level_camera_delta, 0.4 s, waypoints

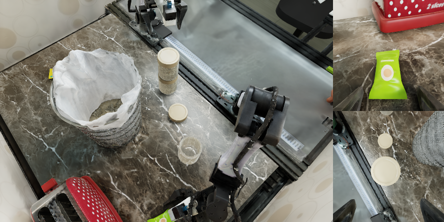R -8 490 552, 8 93 -36, -97 -1 -24, 93. L 18 780 13, -82 47 -34, -38 1 92, 80. Camera 792, 0 89 45, 100 0 0

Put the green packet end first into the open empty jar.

R500501500500500500501 L498510499501501500501
